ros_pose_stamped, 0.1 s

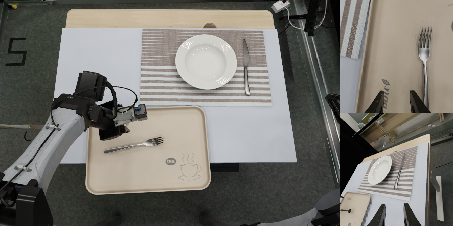R 374 -472 191, 77 51 -38, 24 -79 -57, 26. L 335 95 65, 6 -42 -90, -98 -18 2, 37. Camera 138 -23 832, 29 -2 -96, -1 -100 2
right_pose: {position: {x: 0.3744, y: -0.4723, z: 0.1910}, orientation: {x: -0.831, y: 0.033, z: -0.453, w: 0.322}}
right_gripper: {position: 0.0260}
left_pose: {position: {x: 0.3348, y: 0.0953, z: 0.0650}, orientation: {x: 0.750, y: -0.624, z: 0.161, w: 0.149}}
left_gripper: {position: 0.0366}

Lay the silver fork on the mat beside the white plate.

right_pose: {position: {x: 0.3737, y: -0.4703, z: 0.1928}, orientation: {x: -0.830, y: 0.029, z: -0.456, w: 0.320}}
left_pose: {position: {x: 0.3088, y: 0.0964, z: 0.0592}, orientation: {x: 0.750, y: -0.624, z: 0.161, w: 0.148}}
left_gripper: {position: 0.0357}
